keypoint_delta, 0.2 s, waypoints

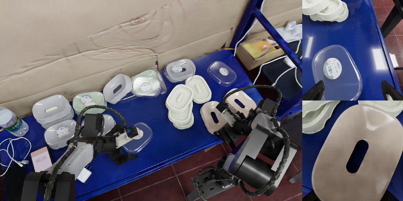R 286 896 344, -36 86 35, 73 3 68, 82. L -71 864 264, 71 67 21, 30 -1 -95, 91. Camera 922, 0 89 46, 100 0 0

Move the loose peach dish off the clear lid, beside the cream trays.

R500500500492500493508500507 L500500500499500504501500496
